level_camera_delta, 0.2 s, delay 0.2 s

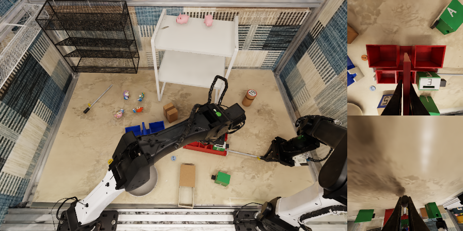R 378 717 227, -35 94 -2, -22 -11 -97, 13. L 130 655 291, 6 96 26, 98 -1 -20, 8. Camera 744, -1 86 52, 100 1 0

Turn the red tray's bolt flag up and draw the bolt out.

R544494503512492494487 L494502498498498502492
